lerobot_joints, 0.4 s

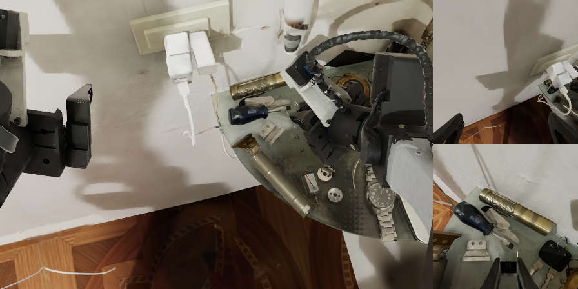R joints 4 105 54 -6 -32 -41, 397 -108 34, 42 57 -71, 82 -57 2, 20. L joints -23 53 65 -49 -19 -12, 273 173 295, 82 1 -57, -1 -100 -3, 93. Camera 53 -31 807, 34 5 -94, 13 -99 0
{"right_j1.pos": 4.4, "right_j2.pos": 104.9, "right_j3.pos": 53.7, "right_j4.pos": -5.7, "right_j5.pos": -32.4, "right_j6.pos": -41.4, "right_grip.pos": 21, "left_j1.pos": -23.2, "left_j2.pos": 53.2, "left_j3.pos": 65.4, "left_j4.pos": -49.4, "left_j5.pos": -19.3, "left_j6.pos": -12.3, "left_grip.pos": 100}

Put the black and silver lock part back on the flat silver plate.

{"right_j1.pos": 8.7, "right_j2.pos": 101.7, "right_j3.pos": 51.2, "right_j4.pos": -4.4, "right_j5.pos": -30.5, "right_j6.pos": -37.7, "right_grip.pos": 15, "left_j1.pos": -23.2, "left_j2.pos": 53.2, "left_j3.pos": 65.4, "left_j4.pos": -49.4, "left_j5.pos": -19.3, "left_j6.pos": -12.3, "left_grip.pos": 100}
